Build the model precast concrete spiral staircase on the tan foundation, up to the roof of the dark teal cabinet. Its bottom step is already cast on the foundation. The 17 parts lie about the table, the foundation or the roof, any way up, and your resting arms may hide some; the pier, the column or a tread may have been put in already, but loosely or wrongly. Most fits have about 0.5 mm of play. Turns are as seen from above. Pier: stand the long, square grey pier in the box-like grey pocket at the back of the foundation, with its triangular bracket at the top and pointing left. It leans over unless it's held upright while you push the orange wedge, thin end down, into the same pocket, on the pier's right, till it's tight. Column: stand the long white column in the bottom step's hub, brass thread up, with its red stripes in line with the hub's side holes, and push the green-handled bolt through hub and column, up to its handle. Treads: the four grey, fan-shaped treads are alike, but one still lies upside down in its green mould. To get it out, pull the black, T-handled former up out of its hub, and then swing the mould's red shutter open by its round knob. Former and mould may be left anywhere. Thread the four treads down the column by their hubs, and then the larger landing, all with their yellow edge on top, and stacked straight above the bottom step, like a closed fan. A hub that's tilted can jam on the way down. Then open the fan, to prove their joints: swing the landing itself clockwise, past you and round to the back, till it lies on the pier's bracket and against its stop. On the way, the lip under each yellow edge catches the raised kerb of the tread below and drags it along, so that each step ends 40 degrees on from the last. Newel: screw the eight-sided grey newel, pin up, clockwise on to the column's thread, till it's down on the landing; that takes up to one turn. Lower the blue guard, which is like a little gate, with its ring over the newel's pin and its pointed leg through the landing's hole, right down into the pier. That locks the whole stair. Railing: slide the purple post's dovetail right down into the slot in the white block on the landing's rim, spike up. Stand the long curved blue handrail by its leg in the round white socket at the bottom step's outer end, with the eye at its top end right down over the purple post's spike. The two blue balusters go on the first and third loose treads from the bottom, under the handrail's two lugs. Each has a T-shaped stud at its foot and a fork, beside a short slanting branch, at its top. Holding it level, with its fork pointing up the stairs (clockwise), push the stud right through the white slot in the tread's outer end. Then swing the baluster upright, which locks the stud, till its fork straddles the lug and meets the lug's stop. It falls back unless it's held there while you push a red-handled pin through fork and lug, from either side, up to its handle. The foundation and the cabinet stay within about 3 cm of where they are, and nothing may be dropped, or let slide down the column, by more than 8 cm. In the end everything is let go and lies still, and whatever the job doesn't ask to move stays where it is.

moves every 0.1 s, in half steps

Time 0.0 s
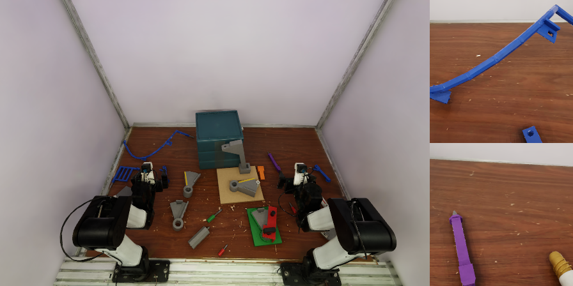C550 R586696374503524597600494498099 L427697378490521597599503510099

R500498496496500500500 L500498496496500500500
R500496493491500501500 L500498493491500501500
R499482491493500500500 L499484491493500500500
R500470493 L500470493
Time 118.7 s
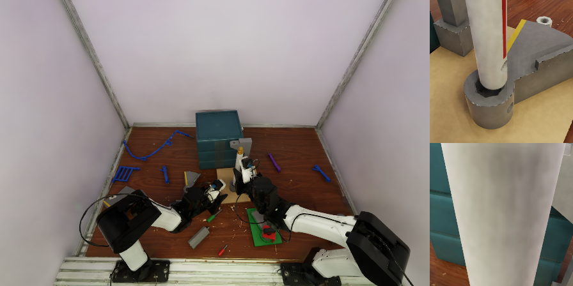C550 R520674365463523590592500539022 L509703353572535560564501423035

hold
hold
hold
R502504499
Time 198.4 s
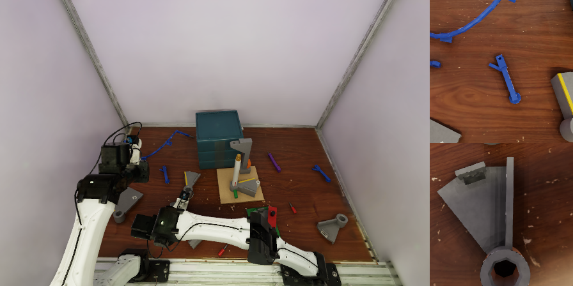C550 R462695320497585552594520472033 L433655355500571571600499501030

R496546566502498508500
R498556577501500506500
R495552561
R491550543499496506500
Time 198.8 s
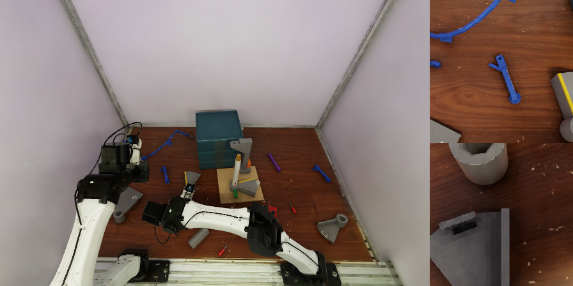C550 R465702332498585553593521470033 L433655355500571571600499501030

R490546530498496504500
R490544522498496504500
R490534513
R491538508
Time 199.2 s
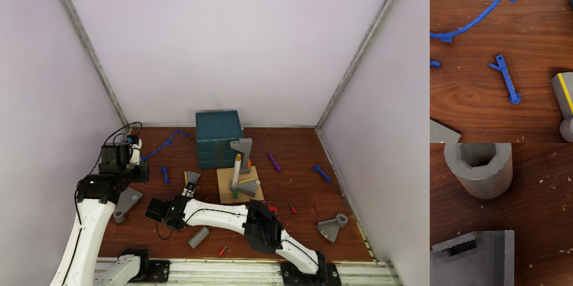C550 R465706335496584554593522472033 L433655355500571571600499501030

R496538509
R497538511494498499500
R499540510493498497500
R500540507495500496500
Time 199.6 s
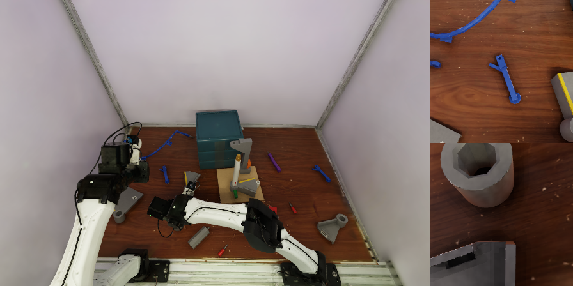C550 R465708337496584554593522472033 L433655355500571571600499501030

R499544506495500496500
R500550504495500496500
R500550504494500494500
R504552502494500494500
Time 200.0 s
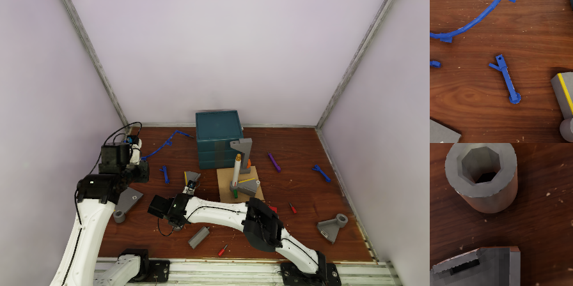C550 R465708338495584554593524472033 L433655355500571571600499501030

R504552500493498493500
R502552496493498493500
R502550496493498493500
R502550496493498493500
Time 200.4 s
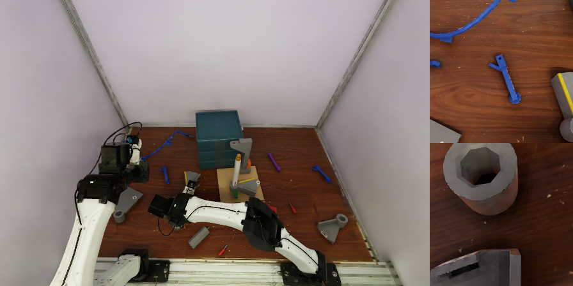C550 R465709338495584554593523472033 L433655355500571571600499501030

R504546495494498494500
R502532496495500496500
R501512497
hold
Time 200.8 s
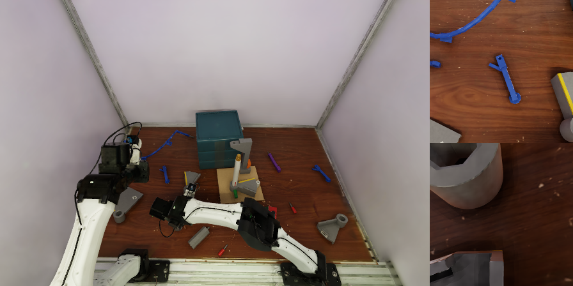C550 R466715337498586551594519472033 L433655355500571571600499501030

R497492502
R497492502
R497492502
R497492502
R497492502
R498494501
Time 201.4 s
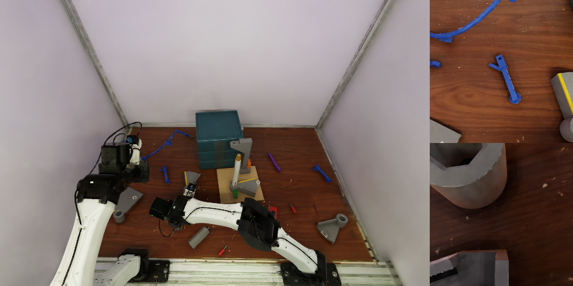C550 R465715338497586551594520472033 L433655355500571571600499501030

R500496500
hold
hold
R501498502502500499468
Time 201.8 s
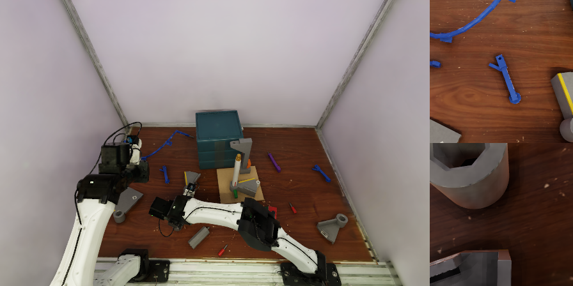C550 R465714338497586551594520472023 L433655355500571571600499501030

R501498502502500499468
R500498500502500499488
hold
hold
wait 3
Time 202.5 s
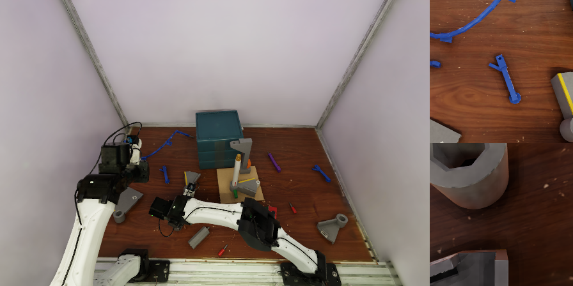C550 R465714338497586551594520472006 L433655355500571571600499501030

hold
hold
hold
hold
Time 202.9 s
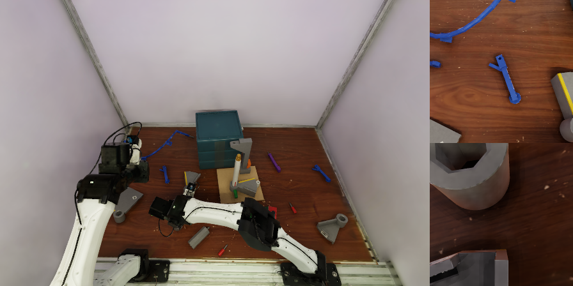C550 R465714338497586552594520472006 L433655355500571571600499501030

L500498500500500500531
L502498499500502500531
L502498499500502500517
L500498500
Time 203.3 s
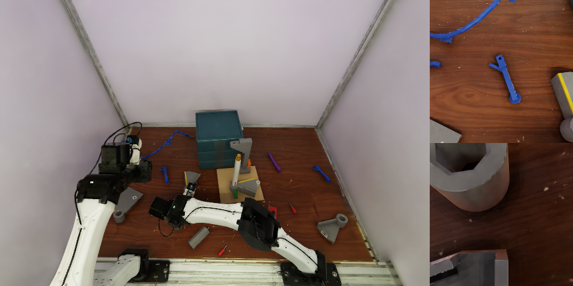C550 R465714338497585552594520472006 L433655355500571571600499501061

hold
hold
hold
R503478501499502503496
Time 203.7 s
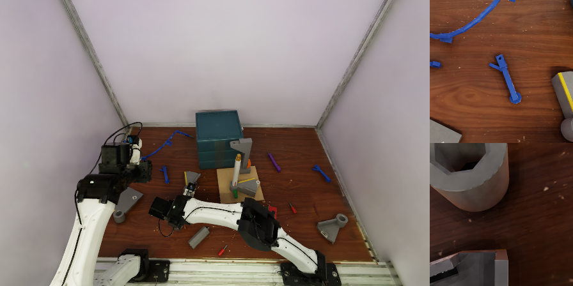C550 R465714338498585552594520472006 L433655355500571571600500501061

R503456501
R501434502505506516496
R499418503512508528496
R514412501517512539496
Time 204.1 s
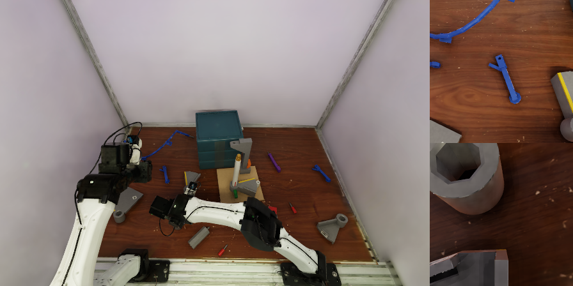C550 R467711338497585553593522470006 L433655355500571571600500500061

R522398501521514550496
R521394504526516557496
R519398505528516560496
R519404505529518562496
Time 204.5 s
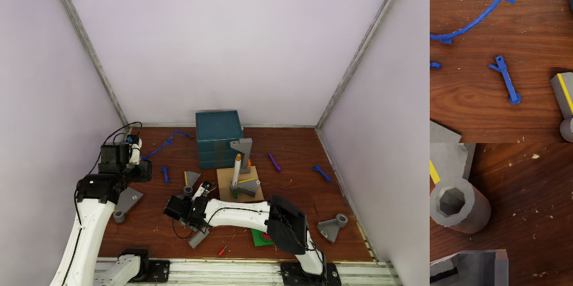C550 R475701338486577562584542466006 L433654355500570571600500500061

R523410503529518562496
R524410501528518565496
R525408503529518567496
R528408507529520567496
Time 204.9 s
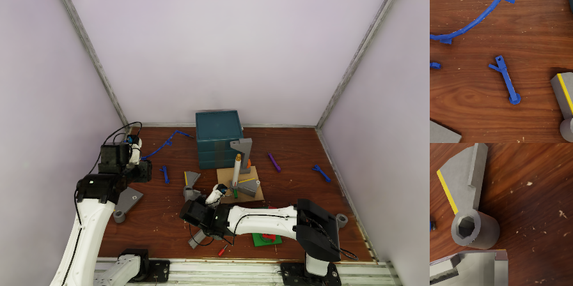C550 R483694337477565572569563465006 L433654355500570571600500500061

R529408508529520567496
R531410509530518568496
R535412507530518568496
R535410511530518568496
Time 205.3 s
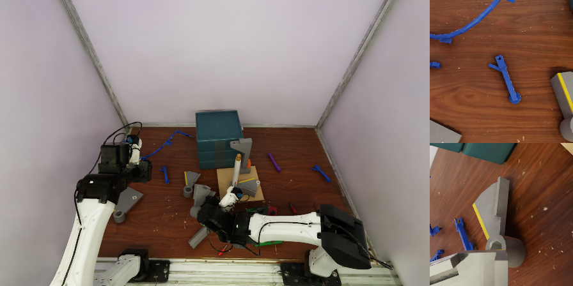C550 R491687339470549582549581468006 L433654355500571571600500500061

R534406514530518568496
R537406517531518570496
R542408519531518570496
R543410520530518568496
